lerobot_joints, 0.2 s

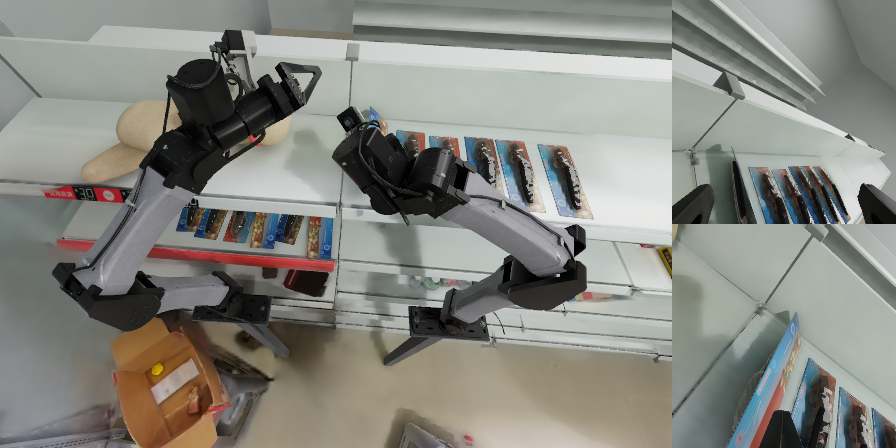R joints 71 83 104 -65 58 5, 238 -48 414, 92 7 -38, 28 -80 53, 0. L joints -33 64 88 -23 6 -45, 285 95 517, 78 -63 0, -45 -56 70, 91. Camera -195 4 842, 51 3 -86, 7 -100 1
{"right_j1.pos": 70.5, "right_j2.pos": 82.8, "right_j3.pos": 103.8, "right_j4.pos": -65.2, "right_j5.pos": 58.1, "right_j6.pos": 5.3, "right_grip.pos": 0, "left_j1.pos": -33.3, "left_j2.pos": 64.0, "left_j3.pos": 87.5, "left_j4.pos": -23.2, "left_j5.pos": 6.4, "left_j6.pos": -45.0, "left_grip.pos": 99}

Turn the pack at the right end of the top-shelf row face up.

{"right_j1.pos": 68.7, "right_j2.pos": 81.4, "right_j3.pos": 104.1, "right_j4.pos": -63.4, "right_j5.pos": 54.6, "right_j6.pos": 4.5, "right_grip.pos": 43, "left_j1.pos": -34.5, "left_j2.pos": 66.0, "left_j3.pos": 89.4, "left_j4.pos": -25.1, "left_j5.pos": 6.6, "left_j6.pos": -45.9, "left_grip.pos": 56}
